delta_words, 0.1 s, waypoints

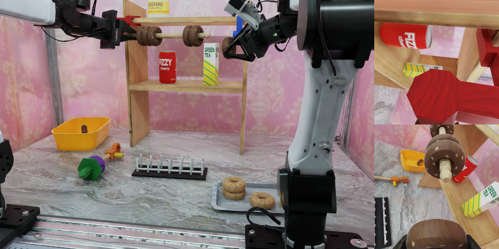R 114 12 822, -71 33 62, 43 -49 76, 55. L -158 -20 972, 74 16 65, 9 -99 14, 13. Camera 358, 0 25 97, 100 0 0

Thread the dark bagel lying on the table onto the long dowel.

R left 28 up 35 away 11 tipaway 5 ccw 3 tipleft 5 close 12 L right 0 tipaway 0 close 13
